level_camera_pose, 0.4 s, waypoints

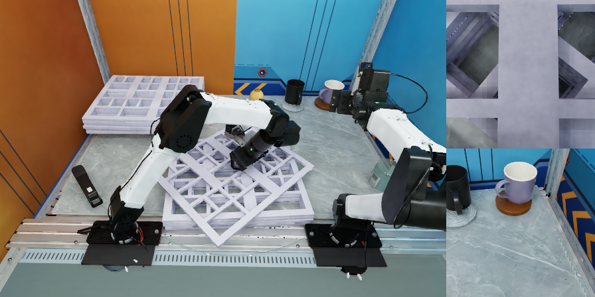R 409 434 715, 24 39 89, 97 -4 -24, 93. L 63 608 613, -34 87 35, 73 1 68, 60. Camera 676, 1 67 74, 100 -1 0
R602609429524539589597496476093 L516652403466587535573501568060

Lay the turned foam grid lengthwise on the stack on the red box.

R602608429524539589597496476093 L516652404467587536574501567060
